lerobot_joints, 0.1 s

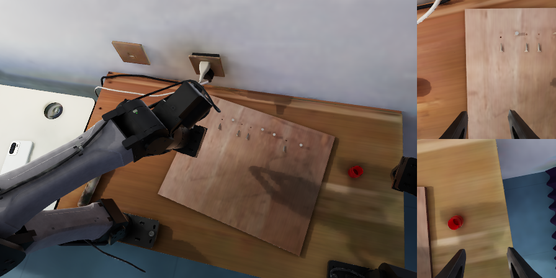R joints -5 64 48 -54 3 5, 236 -330 125, 32 -6 -95, -17 -99 0, 51. L joints -38 76 59 -55 -8 -26, 240 160 136, 33 -5 -94, -19 -98 -1, 49. Camera 46 12 738, 31 16 -94, 21 -97 -10
{"right_j1.pos": -4.5, "right_j2.pos": 64.2, "right_j3.pos": 47.9, "right_j4.pos": -54.2, "right_j5.pos": 2.7, "right_j6.pos": 5.1, "right_grip.pos": 56, "left_j1.pos": -38.1, "left_j2.pos": 76.1, "left_j3.pos": 58.6, "left_j4.pos": -54.5, "left_j5.pos": -8.3, "left_j6.pos": -25.9, "left_grip.pos": 53}

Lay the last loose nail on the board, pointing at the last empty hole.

{"done": true}
